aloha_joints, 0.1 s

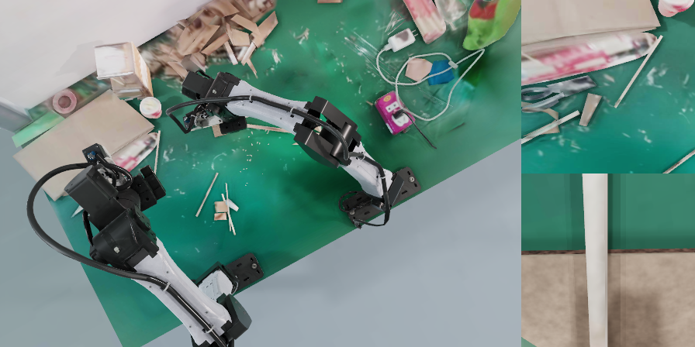R joints 34 130 103 -64 1 -41, 357 11 19, -1 -1 -100, 97 -25 -1, 5. L joints 12 78 99 -85 6 11, 276 273 301, 46 1 -89, 0 -100 -1, 92. Camera 87 71 1225, 9 -5 -99, -48 -88 0
[0.211, 1.353, 1.724, -1.475, 0.098, 0.190, 1.00, 0.599, 2.275, 1.798, -1.119, 0.013, -0.715, 0.05]

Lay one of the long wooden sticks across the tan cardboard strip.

[0.211, 1.353, 1.724, -1.475, 0.098, 0.190, 1.00, 0.599, 2.275, 1.798, -1.119, 0.012, -0.715, 0.18]
